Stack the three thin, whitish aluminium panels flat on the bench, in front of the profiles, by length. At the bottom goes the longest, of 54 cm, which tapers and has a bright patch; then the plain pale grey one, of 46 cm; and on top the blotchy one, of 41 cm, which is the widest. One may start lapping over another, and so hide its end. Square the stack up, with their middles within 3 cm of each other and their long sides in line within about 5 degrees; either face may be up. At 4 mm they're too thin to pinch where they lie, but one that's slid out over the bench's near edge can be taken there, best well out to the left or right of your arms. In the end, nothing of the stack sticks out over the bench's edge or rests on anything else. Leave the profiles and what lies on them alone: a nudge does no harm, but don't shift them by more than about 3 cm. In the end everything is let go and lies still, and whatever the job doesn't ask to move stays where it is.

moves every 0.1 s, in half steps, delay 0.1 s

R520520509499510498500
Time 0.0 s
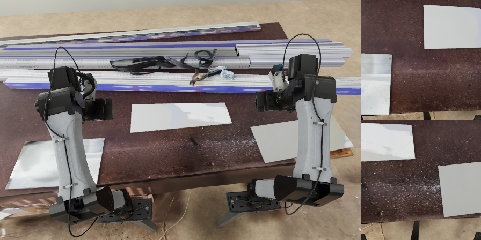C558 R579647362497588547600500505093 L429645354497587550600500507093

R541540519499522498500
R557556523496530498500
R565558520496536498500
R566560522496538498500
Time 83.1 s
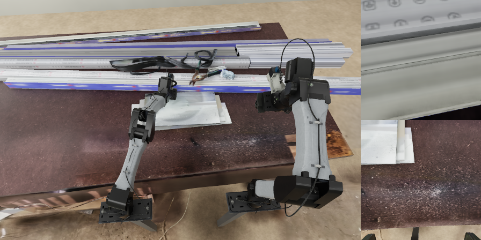C558 R580652366497587549600500506076 L485739458517564575598501478000

L498500468494500502500
L497500473494500502500
L497502473494500502500
L498502471494500502500
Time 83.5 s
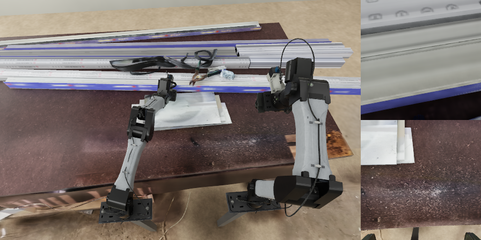C558 R580652366497587549600500506076 L485739456517564575597501478000

L498502471492500503500
L500502474492500503500
L501502480494498502500
L501502483494498502500
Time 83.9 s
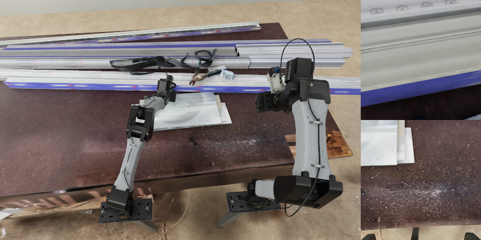C558 R580652366497587549600500506076 L484739454517565574597500478000

L501504483494500502500
L501504483494500502500
L502504484
L502502489
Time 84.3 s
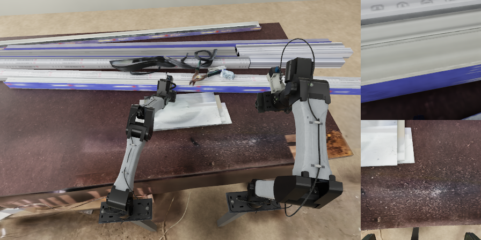C558 R580652366497587549600500506076 L484739453516566574597501478000

L503502493
L504502495
L503502498
L503502498
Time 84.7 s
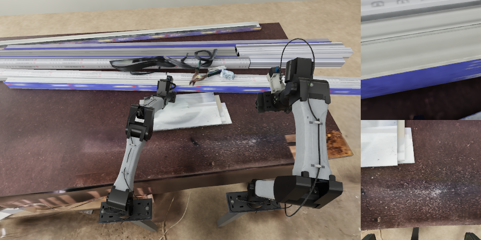C558 R580652366497587549600500506076 L484739453516566573598501478000

hold
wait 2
L503498498
L502494496
L504490495
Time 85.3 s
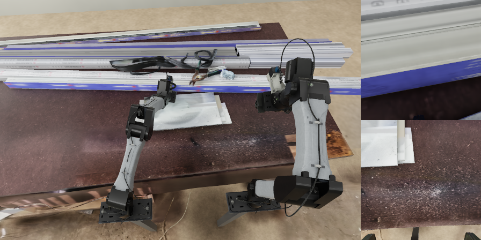C558 R580652366497587549600500506076 L484739452516566573598501478000

L504486495
L502464492
L499446487
L499422479502500499514
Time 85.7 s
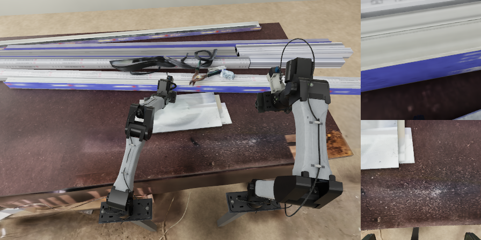C558 R580652366497587549600500506076 L484738449516569571597501477000

L498394478505498497508
L499366469508498497519
L503340465511498495514
L503342498522496493526
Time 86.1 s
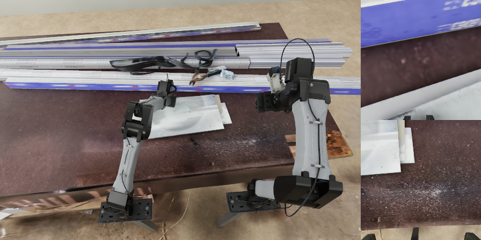C558 R580652366497587549600500506076 L484735435514578561597501476023

L501358531528496492518
L497364514525494494508
L494362483516494495500
L497334466516494495517
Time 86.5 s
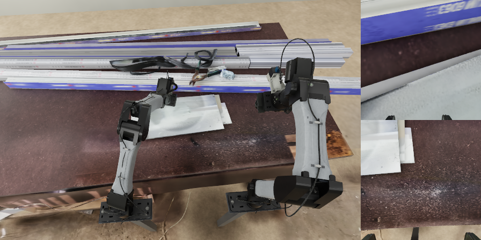C558 R580652366497587549600500506076 L484726429514580559597501476040

L502336499525496494517
L501332497526494493509
L496348479518494495518
L493346459514494496518
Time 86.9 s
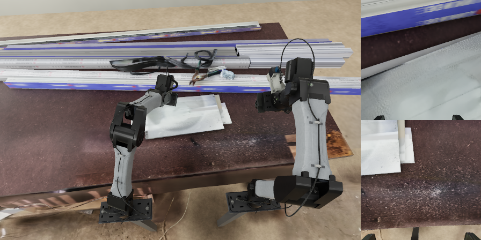C558 R580652366497587549600500506076 L485712419514581557597500475066

L498358489521494496525
L499350491523492495518
L494354475518492495508
L495372489520492494500
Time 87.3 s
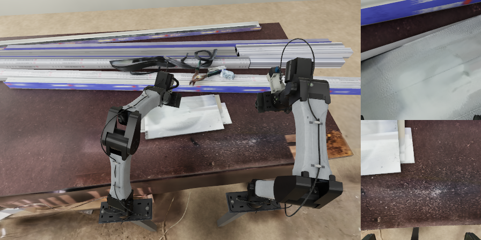C558 R580652366497587549600500506076 L486701410513584553597501475091

L495386515526494493500
L494416528523494492500
L492434529520494494500
L492434529520494494500
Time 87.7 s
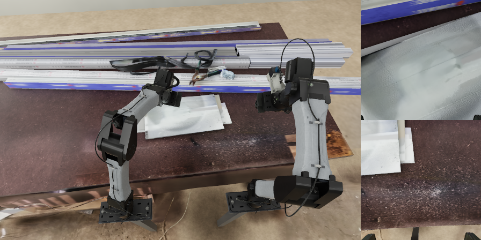C558 R580652366497587549600500506076 L486695408514582556597501475091

L492434529520494494500
L492436529520494494500
L496440527518496495500
L499456520514498496500
L499474513508498497500
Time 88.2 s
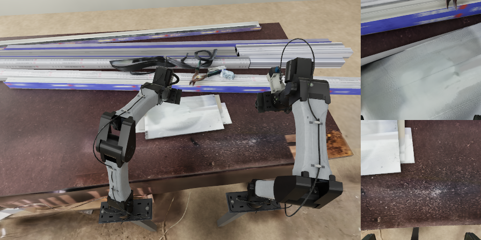C558 R580652366497587549600500506076 L487688410514577562597501476091

L497492507
L496498505
L497502502
L497504502
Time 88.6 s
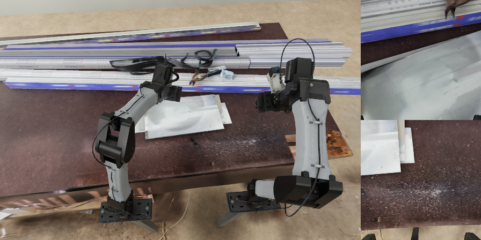C558 R580652366497587549600500506076 L487686411515576563597500477091

L497506499
L500504500
L500506500
L500504500
L500504500
L500504500
L500504500
L501526487499514506500
L504546476498530508500
L503568460496542512500
L504578447494550516500
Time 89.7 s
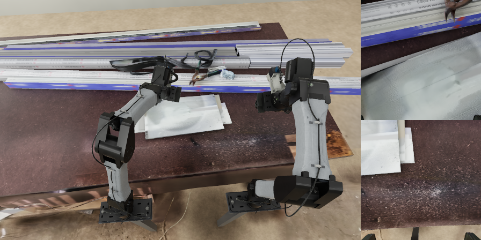C558 R580652366497587549600500506076 L486691411517576563595503470091

L510568446495556515500
L513560446497558514500
L513558446499560513500
L515560445499560513500
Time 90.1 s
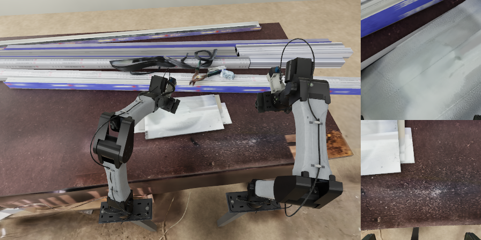C558 R580652366497587549600500506076 L485701405525579556585510449091

L515562445499560513500
L515562445499560513500
L514566444497560514500
L513574442496560512500
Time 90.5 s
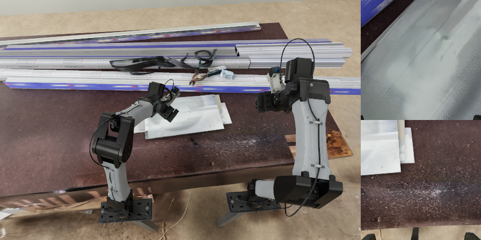C558 R580652366497587549600500506076 L486708399533580550569516429091

L514582441494560513500
L512592438491560513500
L512602433490560514500
L510602434491558513500
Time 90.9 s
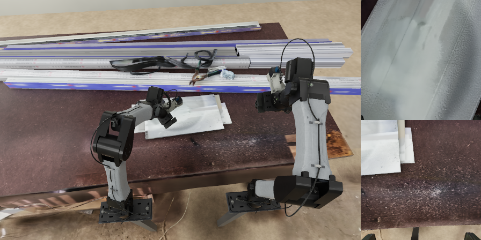C558 R580652366497587549600500506076 L487716394538583541547520414091

L509580444491546508500
L507574452492534505500
L507570460492526503500
L505574459491520501500
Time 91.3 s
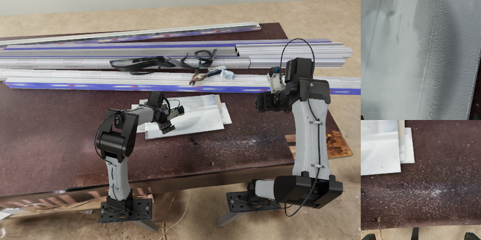C558 R580652366497587549600500506076 L487723392540585535531524408091

L503574457488518500500
L503560457487514499500
L504554462489512498500
L503550465489508498500
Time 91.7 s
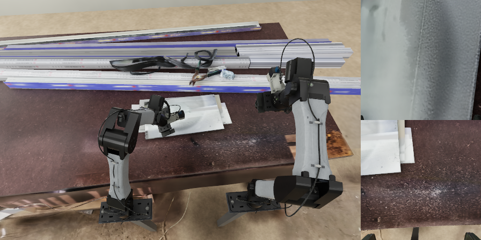C558 R580652366497587549600500506076 L487728391541585534527524407091

L502554463489508498500
L503558460486506497500
L501556461486506497500
L501552461486506497500
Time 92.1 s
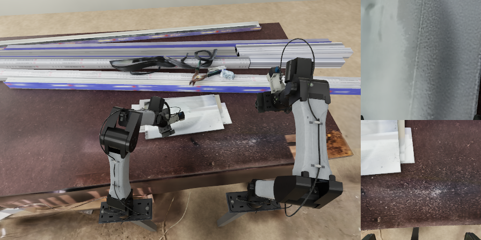C558 R580652366497587549600500506076 L488731391541585533526524407091

L502546463487506499500
L502540463489506498500
L504538462489506498500
L502536463489506498500
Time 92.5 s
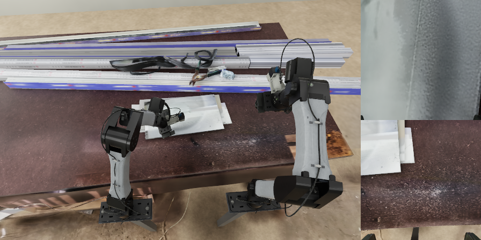C558 R580652366497587549600500506076 L487733391541585534526524407091

L504536462487506499500
L504536462487506499500
L504530469489506498500
L506516480493506497500
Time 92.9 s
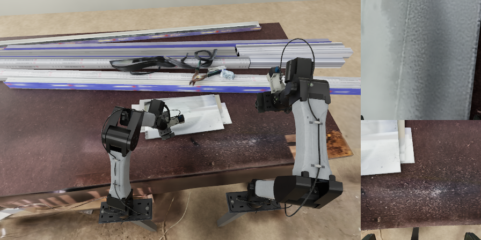C558 R580652366497587549600500506076 L487736387541586529525520405091

L505504490
L502500496
hold
hold
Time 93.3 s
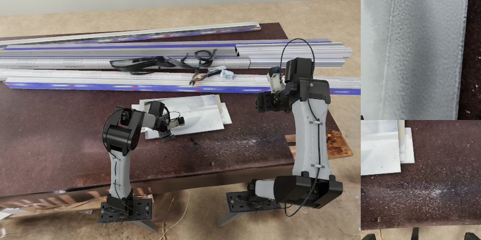C558 R580652366497587549600500506076 L488737386543586528523519405091

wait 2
L498500508
L497500518
L497498528
L498490542
L499482550506498498500
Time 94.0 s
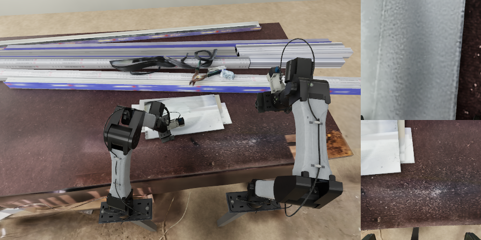C558 R580652366497587549600500506076 L487739387542587525523516404091

L500482548506498498500
L498486542
L498488537
L497486535
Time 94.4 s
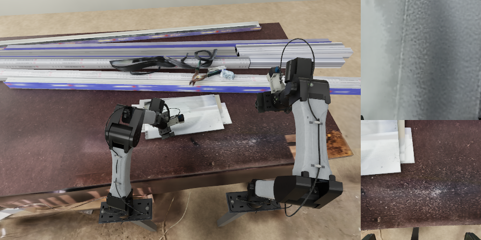C558 R580652366497587549600500506076 L487738391542587525523517404091

L497486540
L495484541507498500500
L496484538507498500500
L498484530507498500500
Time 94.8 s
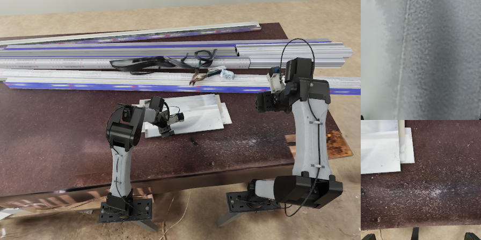C558 R580652366497587549600500506076 L487738393543587525523516404091

L497484525506498498500
L497484525506498498500
L497484525
L497484525507498500500
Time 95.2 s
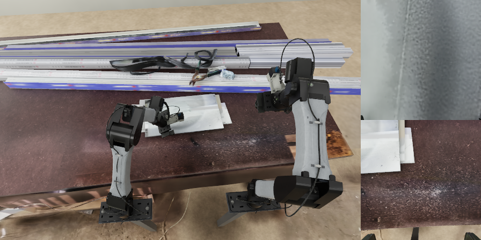C558 R580652366497587549600500506076 L487738393543587526523517404091

L499486520
L499492513
L498494508
L497496507
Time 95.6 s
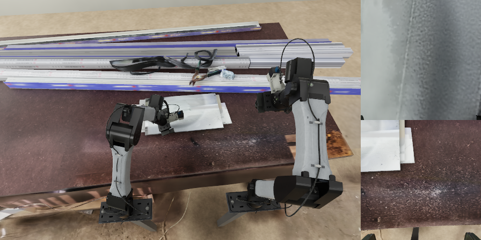C558 R580652366497587549600500506076 L487737396543586527524518405091

L498498504
hold
hold
L502498484
L504496466
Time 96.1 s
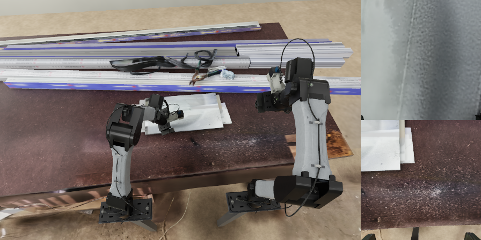C558 R580652366497587549600500506076 L487737396543586528524519405091

L505480452
L507462441
L510422460
L514402467
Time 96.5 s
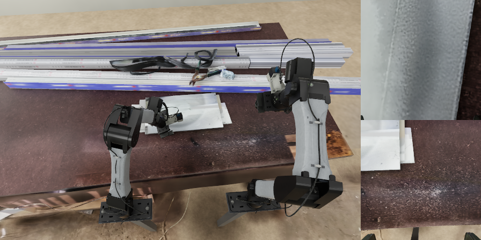C558 R580652366497587549600500506076 L486733391541586528524520405091

L513392472
L513386480
L515376490
L518364503507502496500
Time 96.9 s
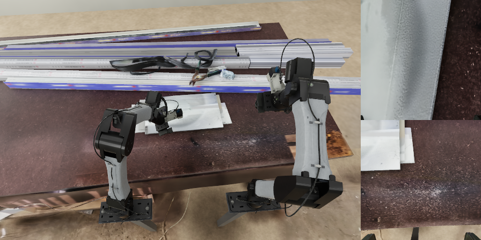C558 R580652366497587549600500506076 L485718387541588525524516404091

L517398504507502496500
L517438504507502496500
L515474493
L513486487
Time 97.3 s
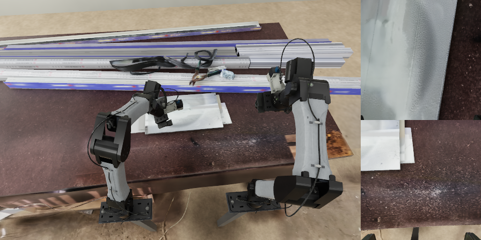C558 R580652366497587549600500506076 L486707389541587528525519405091

L514486489
L514486489
L512484490
L507486493
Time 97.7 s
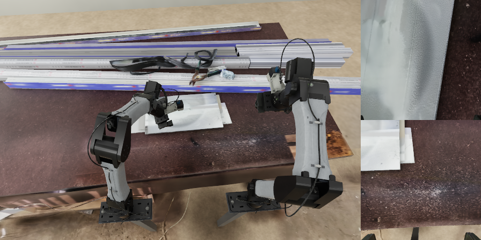C558 R580652366497587549600500506076 L487707388542587527524518405091

L505490497
L502498496
L502502496
L502502496
